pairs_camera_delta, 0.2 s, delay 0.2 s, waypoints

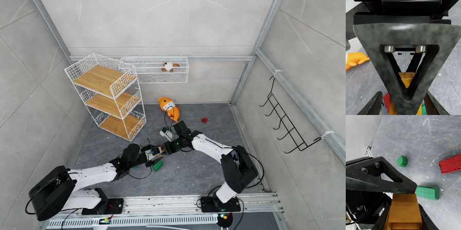R -63 207 817, -79 47 39, 47 7 88, 32. L -76 210 825, 77 -12 63, 37 88 -29, 56. Camera 904, 0 -65 -76

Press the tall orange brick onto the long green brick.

R: position x=+35 y=+0 z=+9 rotation rx=+4.9 ry=+12.7 rz=-13.9 grip=-32 | L: position x=-55 y=+48 z=-25 rotation rx=-8.3 ry=+6.3 rz=+14.6 grip=+11
